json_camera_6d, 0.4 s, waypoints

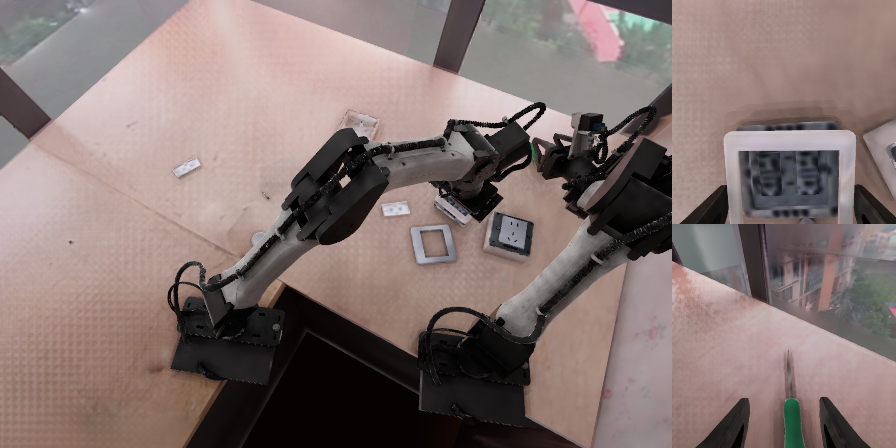R 481 -191 829, -23 -74 63, 97 -20 12, 50. L 277 -57 793, 26 20 94, 68 65 -33, 86. Camera 733, 0 -45 -90
{"right": {"position": [0.481, -0.191, 0.829], "rotation": [-0.038, -0.641, -0.767, 0.972, -0.202, 0.121], "gripper": 0.050}, "left": {"position": [0.277, -0.057, 0.793], "rotation": [0.683, -0.730, -0.033, 0.682, 0.653, -0.329], "gripper": 0.086}}

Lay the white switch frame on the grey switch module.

{"right": {"position": [0.483, -0.194, 0.828], "rotation": [-0.049, -0.629, -0.776, 0.972, -0.208, 0.108], "gripper": 0.050}, "left": {"position": [0.279, -0.051, 0.807], "rotation": [0.684, -0.730, -0.009, 0.688, 0.649, -0.324], "gripper": 0.070}}
